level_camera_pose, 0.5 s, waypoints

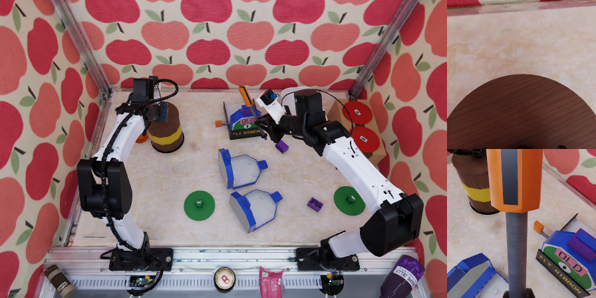R 120 681 506, -69 53 49, 58 0 82, 9. L -226 773 623, 5 75 66, 100 -1 -7, 48. Camera 963, 1 86 51, 100 -1 0
R530670377431553549558500582009 L444693406505575566600499493048

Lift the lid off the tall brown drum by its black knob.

R530670377431553549558500582000 L444695405505576564600499493047
